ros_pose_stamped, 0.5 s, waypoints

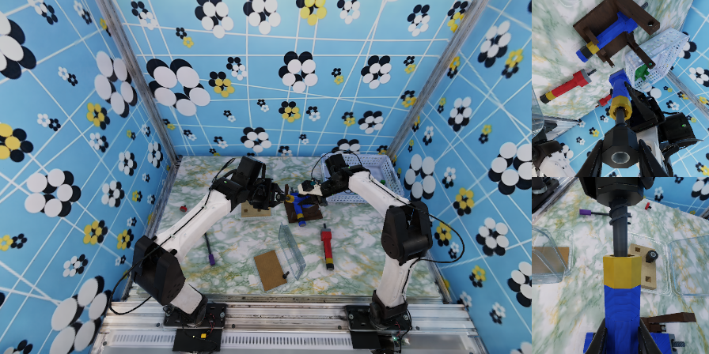R 360 -57 174, -6 82 -56, 96 21 20, 26. L 322 25 248, 31 -70 -65, 84 -12 53, 28. Camera -124 65 896, 64 1 -77, 1 -100 0
right_pose: {position: {x: 0.3600, y: -0.0574, z: 0.1740}, orientation: {x: -0.515, y: -0.718, z: -0.358, w: 0.301}}
right_gripper: {position: 0.0259}
left_pose: {position: {x: 0.3224, y: 0.0248, z: 0.2482}, orientation: {x: 0.745, y: 0.520, z: -0.080, w: 0.411}}
left_gripper: {position: 0.0279}

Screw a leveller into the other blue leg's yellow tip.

right_pose: {position: {x: 0.3600, y: -0.0575, z: 0.1740}, orientation: {x: -0.516, y: -0.718, z: -0.358, w: 0.301}}
right_gripper: {position: 0.0004}
left_pose: {position: {x: 0.3324, y: 0.0067, z: 0.2296}, orientation: {x: 0.743, y: 0.522, z: -0.079, w: 0.410}}
left_gripper: {position: 0.0000}
